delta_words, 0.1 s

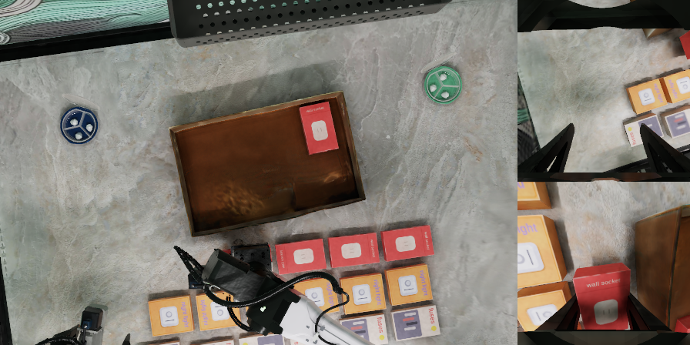R -25 1224 -121, -18 97 16, -5 -17 98, 58. L -279 1156 -242, 9 89 46, 98 -1 -17, 90. Camera 1273, 0 100 4, 100 0 0

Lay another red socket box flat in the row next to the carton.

R left 7 up 1 ccw 1 tipleft 2 close 13 L right 0 tipaway 0 open 1
